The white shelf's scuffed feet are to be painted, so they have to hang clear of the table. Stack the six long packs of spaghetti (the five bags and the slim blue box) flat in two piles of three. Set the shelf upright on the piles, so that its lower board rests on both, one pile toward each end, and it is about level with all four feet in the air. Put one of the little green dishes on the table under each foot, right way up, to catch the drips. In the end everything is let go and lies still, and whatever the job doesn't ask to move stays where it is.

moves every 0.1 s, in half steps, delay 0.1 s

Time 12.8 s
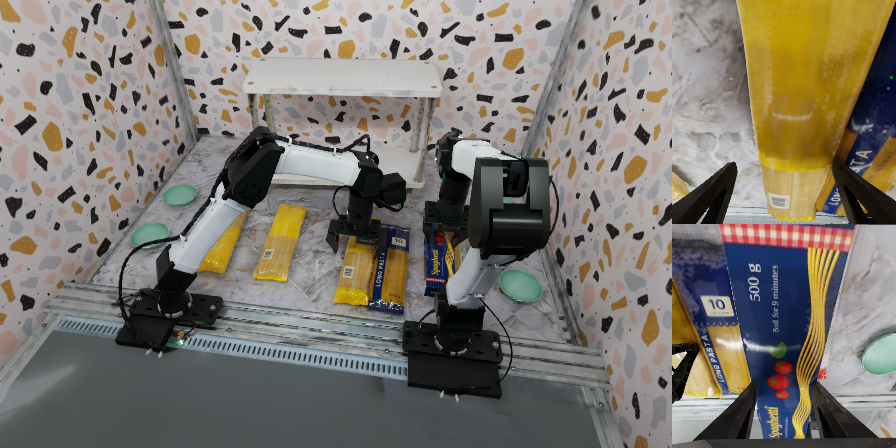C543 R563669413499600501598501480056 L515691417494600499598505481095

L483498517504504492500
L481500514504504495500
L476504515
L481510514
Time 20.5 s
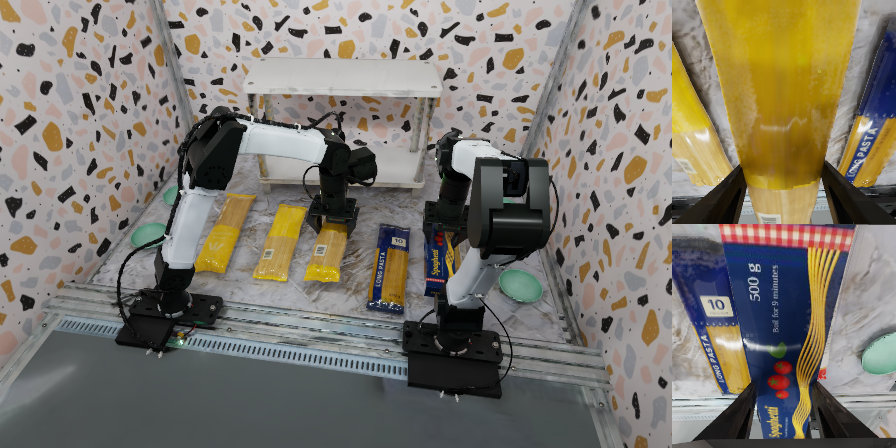C543 R563670413499600501598501480056 L502679424499600502598501479072

L501512502
L501510502
L501510502
L500510500
L502510499
L500510500
L499510498
L499508498
L499504498
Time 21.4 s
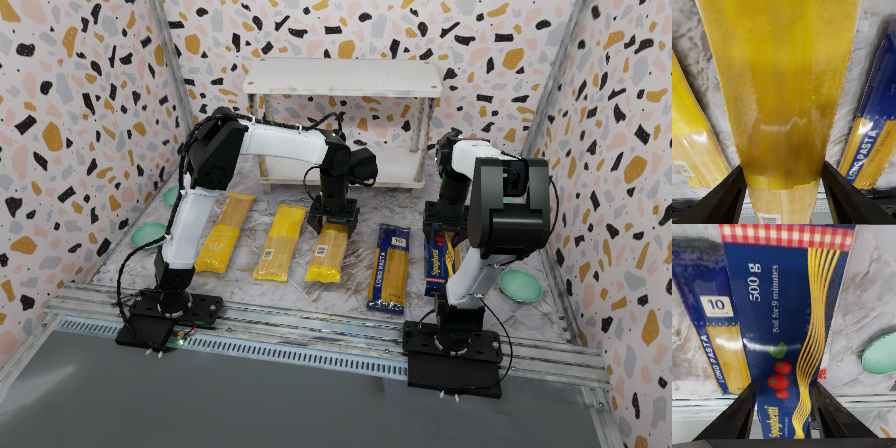C543 R563670413499600501598501480056 L502680424499600502598501479072

hold
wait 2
R482504503 L475502503
R465506503 L454502509500498503490
R445510506 L429500515
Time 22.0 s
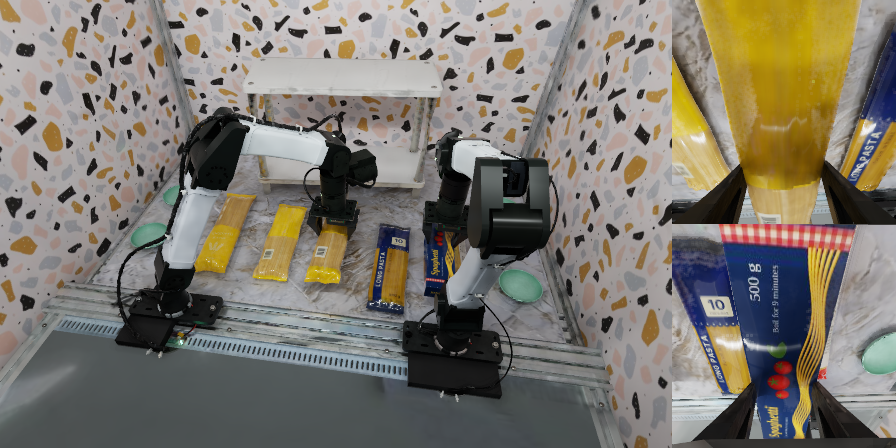C543 R562670413499600501598501481056 L499684424496600500598504480072

R432514508 L418482523503496498490
R434514509502506499490 L425464526506498491490
R433516510503510500490 L430460527509498488490
R431516511503512500490 L430466527507500490490
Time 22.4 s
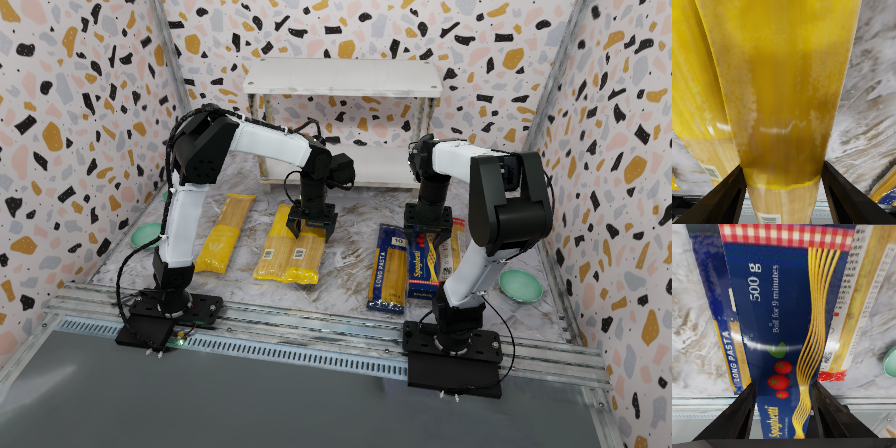C543 R550672414499600500599501484056 L485684427494600498599505484072

R432514513503512500490 L429478522507502492490
R436520515503510500490 L424488521506502495490
R439524518504512502490 L424496521506502495490
R453520520507510502490 L441494518506502495490
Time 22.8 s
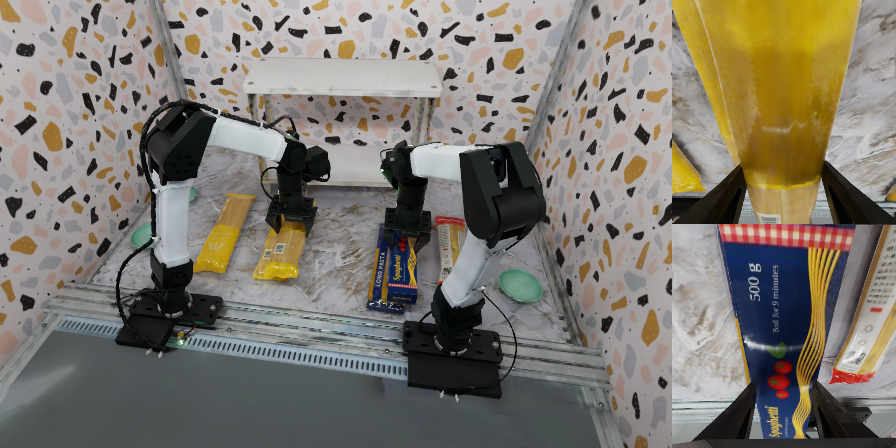C543 R540676414500600498599499483056 L472685430495600498599505486072

R467526516507510502490 L465506516506504495490
R481532514507508502490 L483522510506504495490
R490532510504506502490 L492524506505504496490
R496532501 L493524500
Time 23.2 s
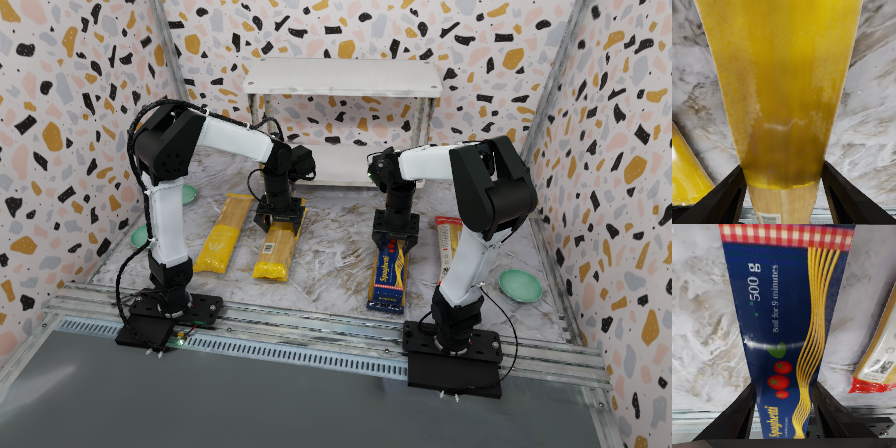C543 R536679417499600501598501480056 L468687433497600501599503486072

R499524496 L493518498
R501518494 L494520495
R501514494500502500525 L491520494498502501524
R501514492499502498525 L492518493498502501524
